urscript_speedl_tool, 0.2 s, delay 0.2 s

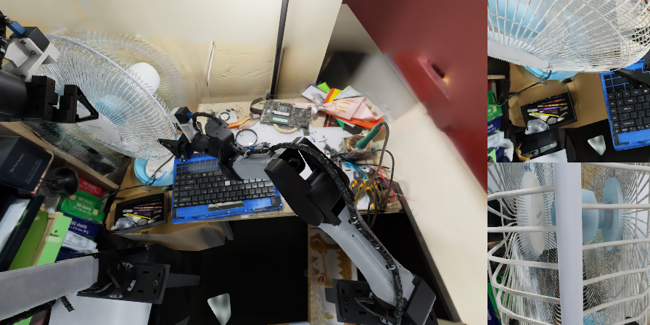R -243 472 380, -94 -4 33, 33 9 94, 69. L -345 277 276, 3 89 45, 100 -1 -6, 93. Camera 588, -3 86 50, 100 4 0

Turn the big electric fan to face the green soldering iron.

speedl(in_tool([0.016, 0.069, -0.035, 0.36, -0.05, 0.06]), a=5) # right
rq_move(179) # right
speedl(in_tool([0.000, 0.000, 0.000, 0.00, 0.00, 0.00]), a=5) # left
rq_move(0) # left
